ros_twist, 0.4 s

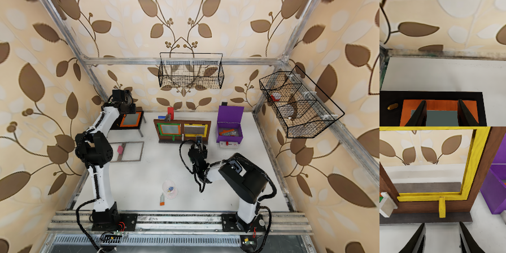R 389 -102 85, 96 -4 -27, -5 -100 1, 41. L 622 343 154, 70 4 -71, 3 -100 -2, 37. Camera -55 -54 801, 63 0 -78, 0 -100 0

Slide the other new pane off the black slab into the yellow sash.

right_twist: {linear: {x: 0.000, y: 0.000, z: 0.000}, angular: {x: 0.00, y: 0.00, z: 0.00}}
right_gripper: {position: 0.040}
left_twist: {linear: {x: 0.000, y: 0.000, z: -0.005}, angular: {x: 0.00, y: 0.00, z: 0.00}}
left_gripper: {position: 0.038}
